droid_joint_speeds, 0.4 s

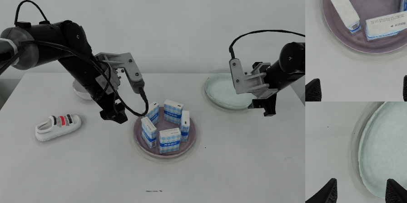R joints 3 111 -80 2 38 -91, 469 -258 93, 43 3 -90, 90 5 43, 46. L joints -19 108 -84 -17 57 61, 394 113 134, 17 -31 -94, -94 -35 -6, 75. Camera 15 26 527, 71 0 -70, 0 -100 0

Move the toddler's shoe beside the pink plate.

[0.00, 0.00, 0.00, 0.00, 0.00, 0.00, 0.51, 0.24, -0.01, 0.02, 0.08, 0.04, 0.08, 0.15]
